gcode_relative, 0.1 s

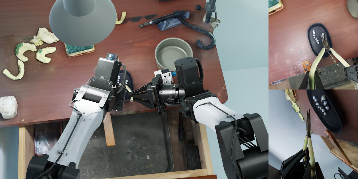R 412 0 91, 22 90 -36, -58 -18 -80, 8. L 422 66 94, 42 -12 -90, -29 -96 -1, 10. Camera 3 42 1119, 38 -4 -92, -11 -99 0

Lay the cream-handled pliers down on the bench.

T1 G91 G1 X0.2 Y0.5 Z-1.9 A0.1 B0.1 C0.0 S0.0
T2 G91 G1 X0.1 Y0.3 Z-1.8 A0.1 B0.2 C-0.1 S0.0
